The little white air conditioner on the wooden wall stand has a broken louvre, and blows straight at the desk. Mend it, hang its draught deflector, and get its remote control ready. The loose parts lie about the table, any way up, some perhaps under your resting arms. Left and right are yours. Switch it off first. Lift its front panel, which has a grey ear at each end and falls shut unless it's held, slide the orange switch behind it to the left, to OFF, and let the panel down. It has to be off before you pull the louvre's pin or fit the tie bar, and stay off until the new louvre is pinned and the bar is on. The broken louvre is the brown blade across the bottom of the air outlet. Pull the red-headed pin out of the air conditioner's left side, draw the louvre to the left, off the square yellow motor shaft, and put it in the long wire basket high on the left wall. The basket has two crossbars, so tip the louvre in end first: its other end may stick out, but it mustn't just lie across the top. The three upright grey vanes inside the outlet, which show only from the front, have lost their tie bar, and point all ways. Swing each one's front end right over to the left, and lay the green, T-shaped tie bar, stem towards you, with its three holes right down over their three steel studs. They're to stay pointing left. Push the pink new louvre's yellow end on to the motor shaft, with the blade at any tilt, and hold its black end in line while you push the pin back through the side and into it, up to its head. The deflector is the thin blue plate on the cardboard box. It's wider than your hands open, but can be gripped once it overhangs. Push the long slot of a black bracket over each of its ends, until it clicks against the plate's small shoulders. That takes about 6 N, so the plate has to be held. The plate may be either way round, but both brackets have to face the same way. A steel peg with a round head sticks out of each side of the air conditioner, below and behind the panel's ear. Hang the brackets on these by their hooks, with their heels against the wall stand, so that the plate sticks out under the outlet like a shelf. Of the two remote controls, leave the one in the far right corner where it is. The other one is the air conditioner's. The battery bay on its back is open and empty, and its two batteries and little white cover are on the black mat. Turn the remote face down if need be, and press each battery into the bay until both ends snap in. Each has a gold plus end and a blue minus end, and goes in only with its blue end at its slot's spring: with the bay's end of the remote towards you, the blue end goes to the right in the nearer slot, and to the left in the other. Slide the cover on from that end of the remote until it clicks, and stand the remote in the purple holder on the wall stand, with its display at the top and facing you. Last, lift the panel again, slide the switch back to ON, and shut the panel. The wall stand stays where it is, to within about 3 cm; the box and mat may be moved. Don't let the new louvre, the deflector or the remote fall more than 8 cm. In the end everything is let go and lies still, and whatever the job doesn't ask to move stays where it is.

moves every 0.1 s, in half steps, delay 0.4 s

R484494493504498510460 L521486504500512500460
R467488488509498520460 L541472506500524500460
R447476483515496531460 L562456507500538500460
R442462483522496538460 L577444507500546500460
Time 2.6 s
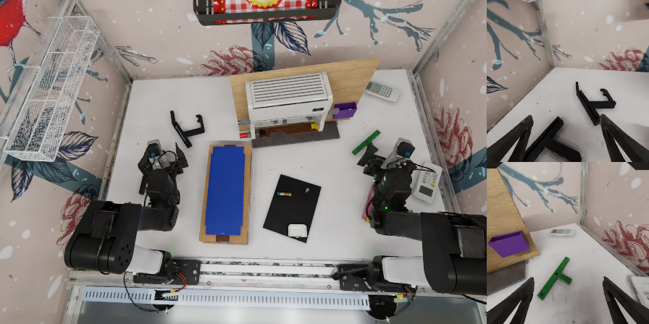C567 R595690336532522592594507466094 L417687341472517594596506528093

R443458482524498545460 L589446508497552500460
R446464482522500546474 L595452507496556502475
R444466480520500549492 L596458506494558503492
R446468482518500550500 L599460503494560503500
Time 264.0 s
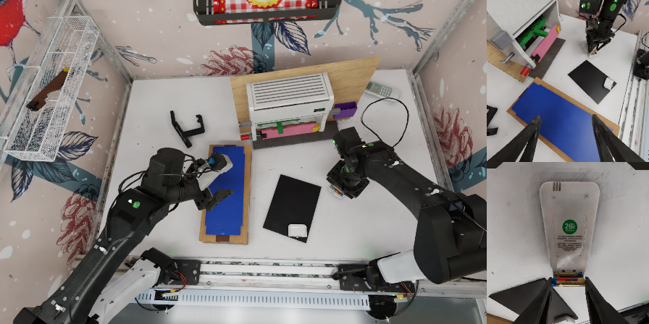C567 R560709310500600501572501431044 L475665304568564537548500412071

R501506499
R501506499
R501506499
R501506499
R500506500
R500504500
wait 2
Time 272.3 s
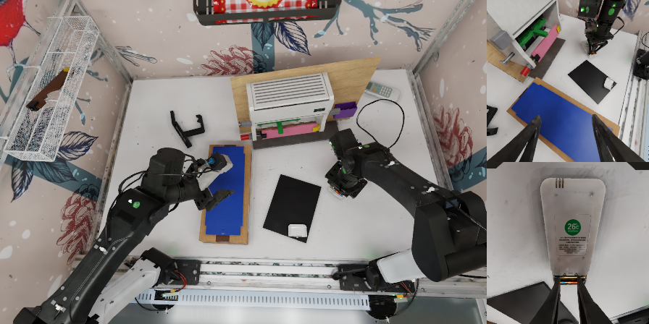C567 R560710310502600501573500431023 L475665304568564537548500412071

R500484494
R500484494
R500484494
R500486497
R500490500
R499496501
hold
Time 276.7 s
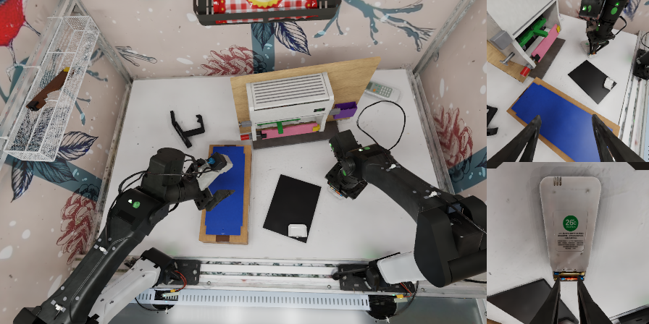C567 R559709309502600503572501431023 L475665304568564537548500412071

R503518491
R504518493
R504516493
R504516493
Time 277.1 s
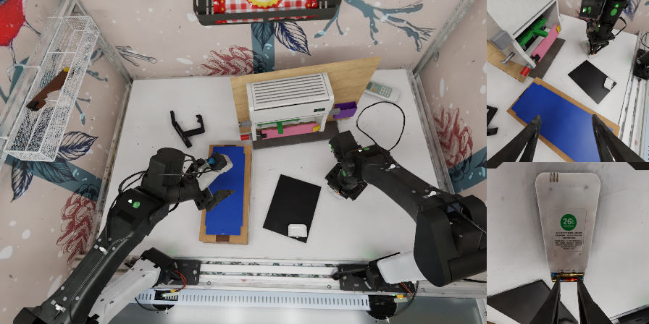C567 R559710308502600502572500431023 L475665304568564537548500412071

R503516491
R503516491
R504516493
R504516493
R504516493
R504516493
R503516491
R501514493
R501514493
R501514493
R501514493
R501514493
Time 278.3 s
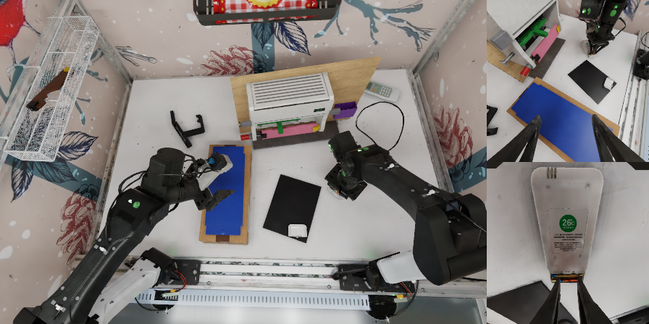C567 R560710308503600501572499431023 L475665304568564537548500412071

R501514493
R501514493
R501514493
R501512493
R501512493
R500492497497500500540
R499472501499500501540
R493450504501500501536
R486428509507500501515
R477426486508492494508
R469432460507486487500
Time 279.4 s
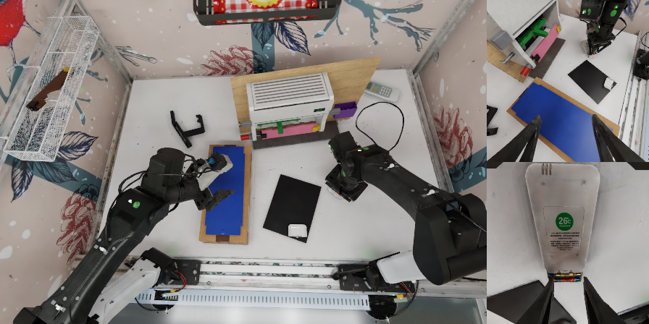C567 R560710307503600499572497431065 L475665304568564537548500412071

R460448437509482479500
R460462429511480474500
R474474440511488477500
R480480440515488476500
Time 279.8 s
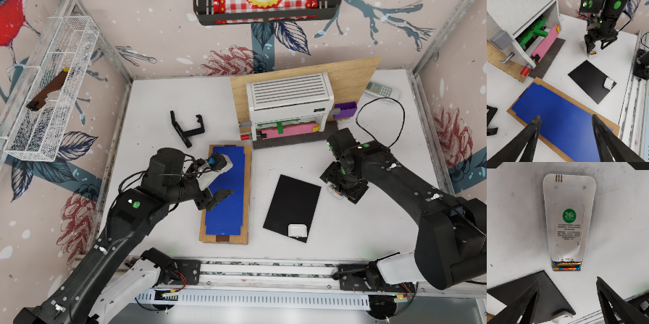C567 R556703305505600501576497435076 L475665304568564537548500412071

R479480441521488475500
R482480450519490480500
R478476451525488482500
R476476450529488484500
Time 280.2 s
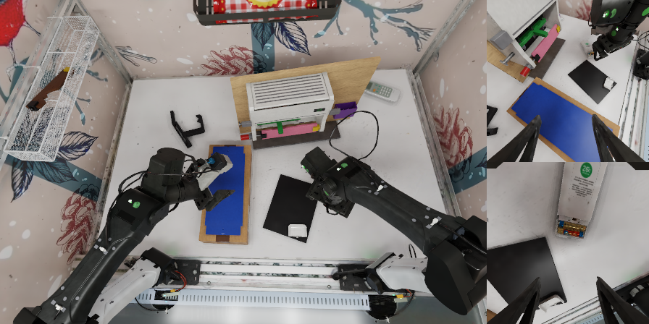C567 R547701294517598508585489449076 L475665304568564537548500412071

R485478458527490487500
R482478455529488489500
R481478457537486491500
R470478444541478495500
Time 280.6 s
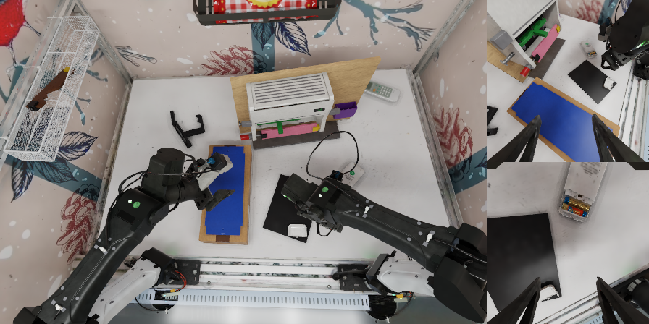C567 R541700285523596518590486459076 L475665304568564537548500412071

R465476444542476499500
R468476453544480503500
R469476457543480507500
R482478478533490506500
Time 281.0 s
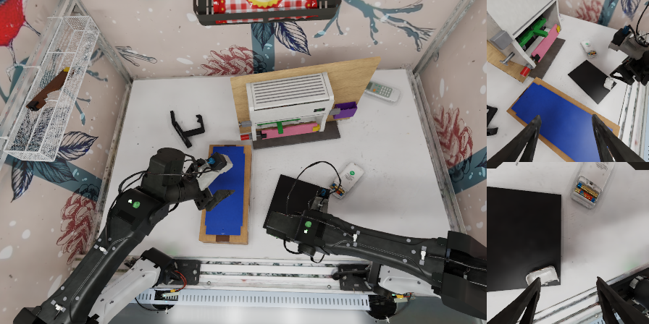C567 R534699275523591535595487472076 L475665304568564537548500412071

R483480486530492509500
R481484491529492511500
R481486491524490509500
R484496502519492509500
